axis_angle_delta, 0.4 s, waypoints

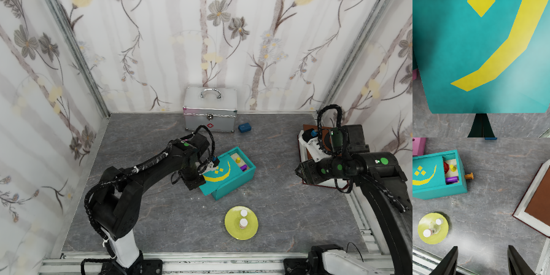R 241 -260 264, 48 19 -86, 36 -93 0, 59. L 281 102 95, 6 -12 -99, -87 -49 0, 0. Camera -127 59 881, 63 -1 -78, -1 -100 0

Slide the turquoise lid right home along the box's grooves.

right position: 0.1 0.0 0.0; rotation: -0.42 -0.90 0.11 0.1; gripper: 6.0
left position: 0.4 -0.5 0.1; rotation: -0.78 -0.35 0.53 1.5
